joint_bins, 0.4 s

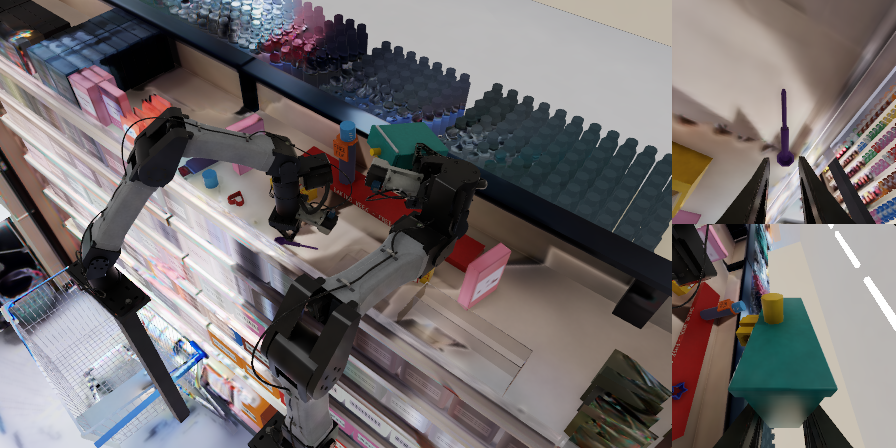R joints -1 90 74 9 -50 -82, 458 -180 379, 66 75 -8, 22 -9 97, 36. L joints -31 129 100 -60 0 35, 370 79 47, 0 -1 -100, -91 -41 0, 31. Camera -190 -532 1023, 50 42 -75, 64 -77 0

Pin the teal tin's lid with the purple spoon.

128 128 128 128 128 128 0 128 131 128 129 128 127 83
